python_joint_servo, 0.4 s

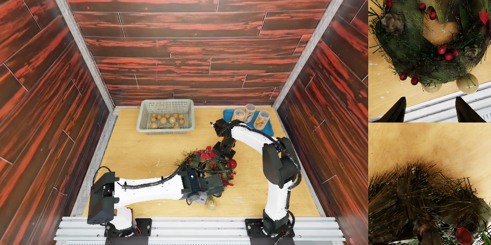R joints 25 113 85 -67 -14 63, 296 -121 67, -18 17 -97, -62 -79 -3, 0. L joints -77 90 72 -62 -17 -56, 118 15 138, 31 -9 -95, -32 -95 -2, 66. Camera -126 55 892, 64 1 -77, 0 -100 -1
right.servo_j([0.444, 1.968, 1.480, -1.162, -0.239, 1.097])
right.gripper.move(0.000)
left.servo_j([-1.345, 1.576, 1.262, -1.090, -0.288, -0.981])
left.gripper.move(0.066)

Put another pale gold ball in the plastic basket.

right.servo_j([0.443, 2.015, 1.431, -1.096, -0.199, 1.088])
right.gripper.move(0.001)
left.servo_j([-1.377, 1.607, 1.095, -0.897, -0.304, -1.041])
